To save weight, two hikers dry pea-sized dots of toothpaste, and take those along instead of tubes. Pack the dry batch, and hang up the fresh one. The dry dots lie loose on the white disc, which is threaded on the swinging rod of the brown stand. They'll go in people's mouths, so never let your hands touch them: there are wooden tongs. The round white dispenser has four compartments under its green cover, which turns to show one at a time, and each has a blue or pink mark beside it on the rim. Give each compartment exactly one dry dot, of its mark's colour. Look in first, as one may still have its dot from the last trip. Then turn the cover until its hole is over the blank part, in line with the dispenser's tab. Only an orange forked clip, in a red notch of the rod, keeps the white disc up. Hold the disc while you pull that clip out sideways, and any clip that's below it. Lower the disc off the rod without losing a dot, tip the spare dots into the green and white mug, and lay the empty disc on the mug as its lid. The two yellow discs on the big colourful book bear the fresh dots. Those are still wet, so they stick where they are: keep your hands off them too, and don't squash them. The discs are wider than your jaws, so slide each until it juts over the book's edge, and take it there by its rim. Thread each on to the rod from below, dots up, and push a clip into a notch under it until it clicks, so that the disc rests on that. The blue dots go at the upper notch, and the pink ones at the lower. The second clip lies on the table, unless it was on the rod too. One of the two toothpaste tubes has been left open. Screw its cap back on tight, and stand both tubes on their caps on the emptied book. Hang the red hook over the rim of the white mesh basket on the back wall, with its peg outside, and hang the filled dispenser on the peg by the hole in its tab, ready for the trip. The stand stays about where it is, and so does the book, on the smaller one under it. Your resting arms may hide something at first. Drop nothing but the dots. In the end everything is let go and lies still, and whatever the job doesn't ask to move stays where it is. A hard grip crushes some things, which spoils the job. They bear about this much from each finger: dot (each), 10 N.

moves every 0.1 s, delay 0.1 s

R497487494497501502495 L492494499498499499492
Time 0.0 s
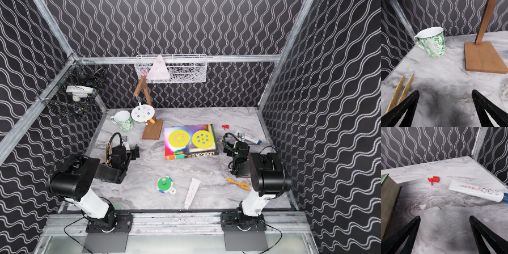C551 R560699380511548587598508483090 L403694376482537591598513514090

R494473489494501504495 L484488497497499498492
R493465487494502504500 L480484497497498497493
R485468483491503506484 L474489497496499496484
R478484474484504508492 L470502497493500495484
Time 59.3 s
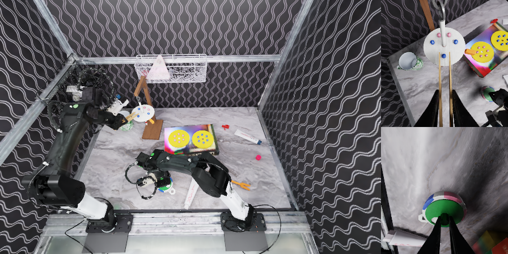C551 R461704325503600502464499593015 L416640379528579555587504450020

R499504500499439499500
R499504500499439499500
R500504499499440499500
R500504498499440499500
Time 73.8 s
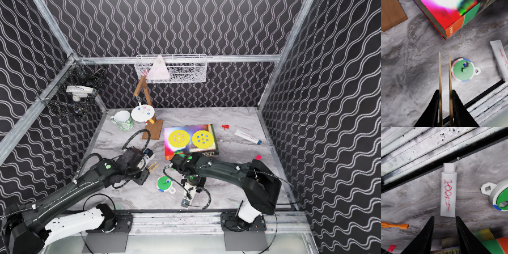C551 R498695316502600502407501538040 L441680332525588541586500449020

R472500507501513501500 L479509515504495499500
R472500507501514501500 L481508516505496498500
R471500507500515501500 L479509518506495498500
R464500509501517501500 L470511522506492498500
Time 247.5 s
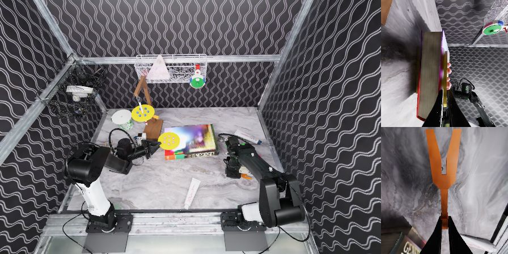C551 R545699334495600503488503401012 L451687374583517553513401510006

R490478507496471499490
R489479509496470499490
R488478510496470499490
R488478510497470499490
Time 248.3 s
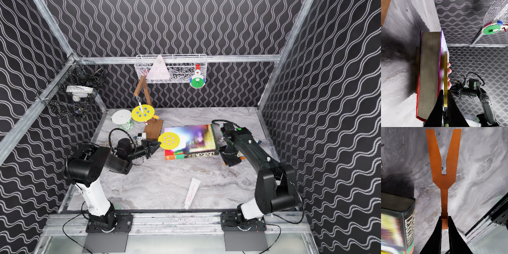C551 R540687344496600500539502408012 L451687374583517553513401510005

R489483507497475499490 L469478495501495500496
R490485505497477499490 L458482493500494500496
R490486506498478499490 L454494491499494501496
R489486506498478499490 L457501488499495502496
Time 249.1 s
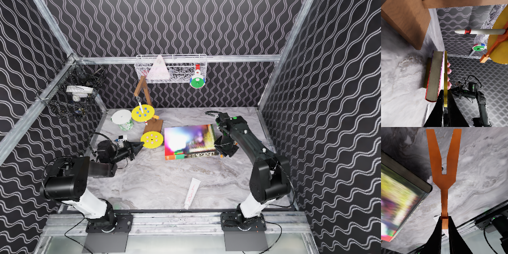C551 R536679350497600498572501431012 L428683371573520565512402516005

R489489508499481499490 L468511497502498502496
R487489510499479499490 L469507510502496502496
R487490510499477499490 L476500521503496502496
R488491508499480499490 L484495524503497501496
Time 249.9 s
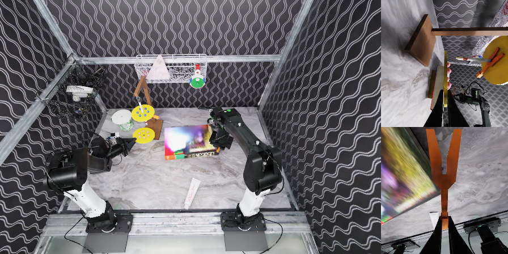C551 R530676357498600497592500462012 L416686381567520572512402516005

R480501515499470499490 L510497535
R480503514500470499490 L509497535
R480503514500470499490 L504498524
R479504515500469500490 L501498513
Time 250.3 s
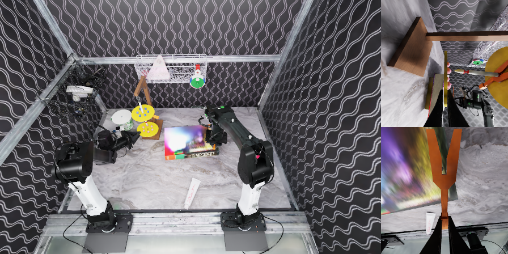C551 R525678362500600496599500488012 L420685392567520571513402515005

R478505516500469500490 L498499504
R478506515500469500490 L498499503
R479507513500472500490 L499498503
R481507512501474500490 L499498503
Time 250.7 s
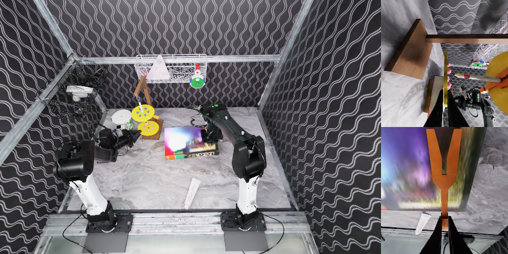C551 R521681367501600495599500515012 L420686393566520572513402516005

R485504509501481500490 L499498503
R488505507501487500490 L499498502
R490506506502492501490
R491508505502494501490
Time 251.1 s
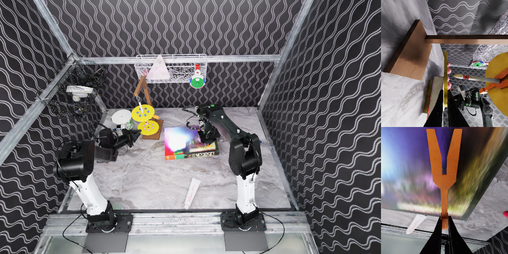C551 R518683369502600495595500531012 L420685394566520572513402516005

R492510503501496500490
R493511501500497500490
R493511501
R493512500
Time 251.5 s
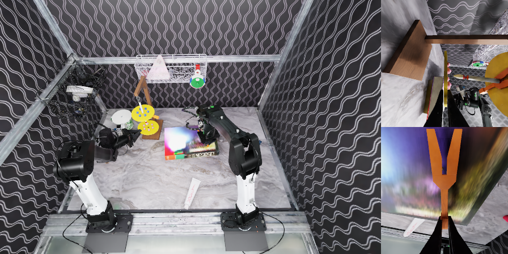C551 R518685370501600497594500533012 L420685394566520572513402516005

R493509500
R493506500
R493504500
R493504500
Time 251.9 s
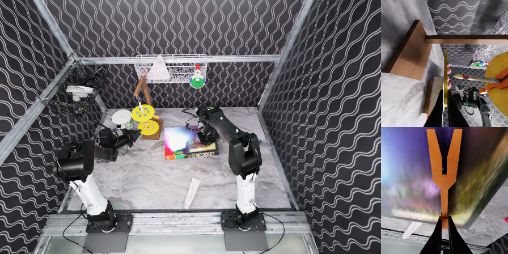C551 R518687370501600497594500533012 L420685394566520572513402516005

R493504499
R495503499
R497502500
hold
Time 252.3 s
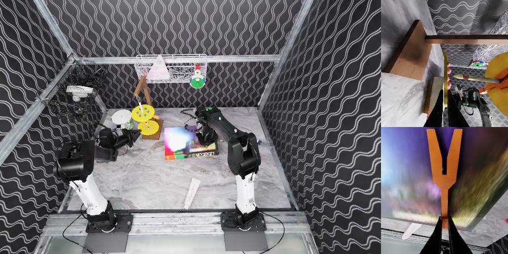C551 R516688370502600496594500535012 L420685394566520572513402516005

hold
hold
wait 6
R500499500500500500526
R500499500500500500526
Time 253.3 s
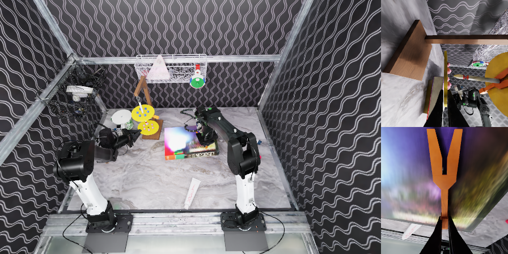C551 R516688370502600496594500535014 L420685394566520572513402516005

R500499500500500500520
hold
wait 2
R500489499
R500480499501500500500
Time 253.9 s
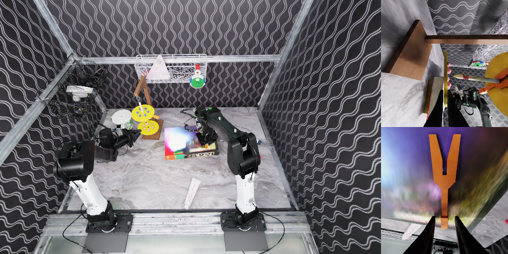C551 R516688371501600497594500535036 L420685394566520572513402516005

R501480498
R502483495504500501500
R503485492508500503500
R503485492516500506500
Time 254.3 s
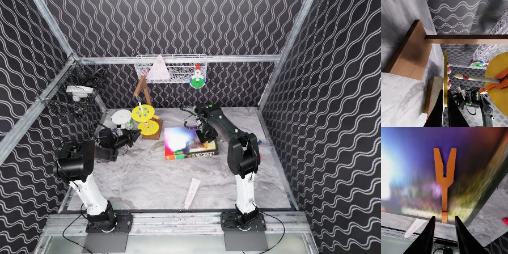C551 R516684371501600498594500535036 L420685394566520572513402515005

R502484495524500508500
R499484502529500510500
R496485509531500511500
R494486513532500512500
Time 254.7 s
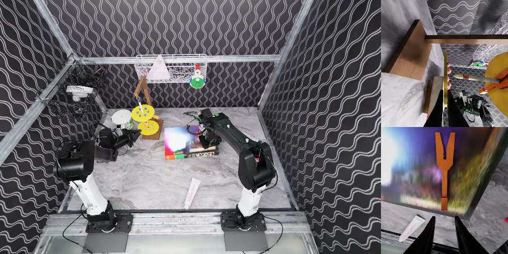C551 R518682365494598517593500536036 L420685394566520572513402515005

R494487514533501512500
R494485513533501512500
R494481514534501513500
R494479515534501513500
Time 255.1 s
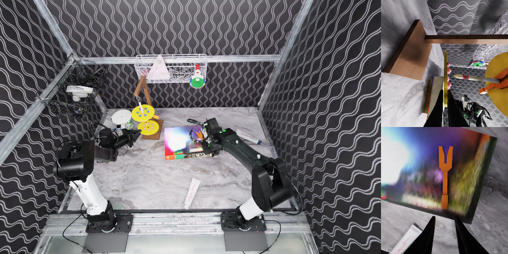C551 R519684363486592537593499537036 L420685394566520572513402515005

R495478515535501514500
R494477514535501514500
R495475513535501514500
R494472513536501514500
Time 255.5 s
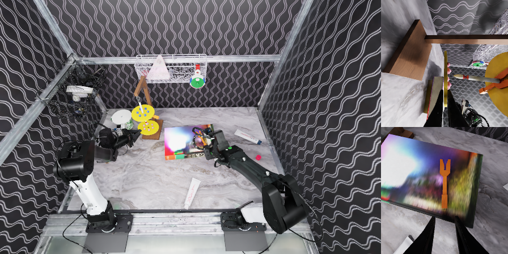C551 R519685363478578559593499536036 L420685394566520572513402515005

R495470513536501514500
R495470513529501511500
R495469513522501509500
R495469512516501507500
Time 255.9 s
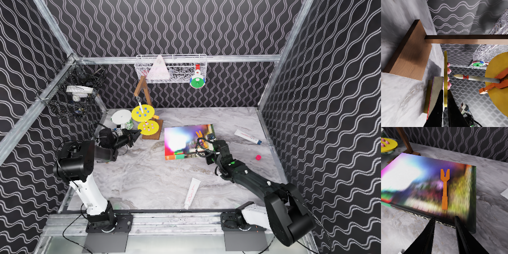C551 R519684363472561574593499536036 L420685394566520572513402515005

R497476508512501505500
R499482504509501504500
R500484503508501503500
R500487502506501503500
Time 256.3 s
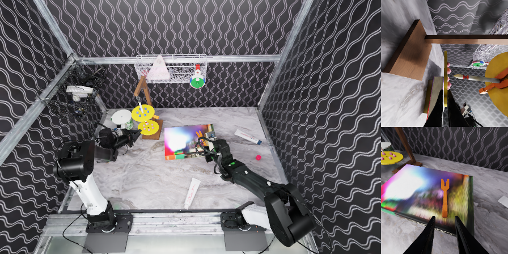C551 R518680365471553579594499535036 L420685394566520572513402515005

R500493501504500502500
R500498500
hold
hold
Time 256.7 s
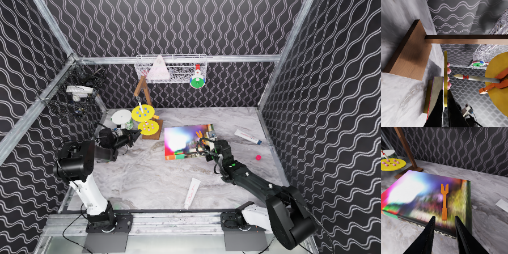C551 R518678366470550581594499535036 L420685394566520572513402515005

hold
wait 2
R497511508
R494522517
R494522516
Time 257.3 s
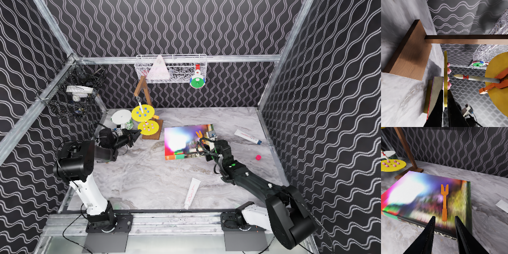C551 R517678367470549582594499535036 L420685394566520572513402515005

R496514510
R498503506
R498505507
R498514506
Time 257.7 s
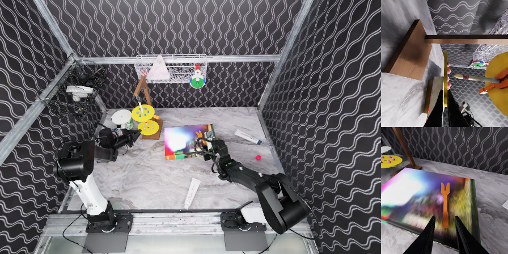C551 R516683370470549582594499535036 L420685394566520572513402515005

R499519505
R499514504
R500507503
R500503503
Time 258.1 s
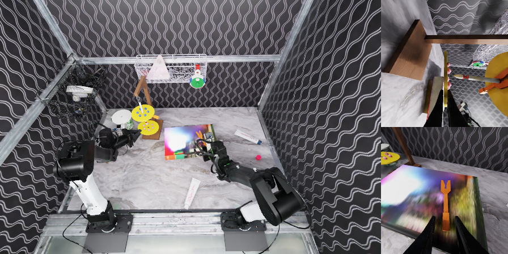C551 R515687370470550581594499535036 L420685394566520572513402515005

R500504502
R501505501
R501506501
R501506501
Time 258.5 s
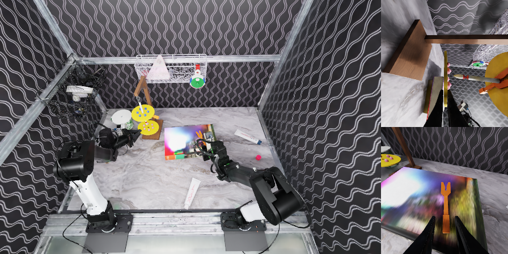C551 R515686371470549582594499535036 L420685394566520572513402515005

R501504500
R500502500499500500464
R500500500500500500464
R500500500500500500485
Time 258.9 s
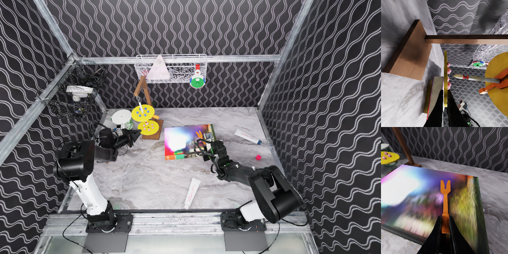C551 R515688371470550581593499536014 L420685394566520572513402515005

R500500500500500500489
R500500500500500500490
R500500500500500500490
R500486500
R500471500
R487465497500498500490
R473463495501496501490
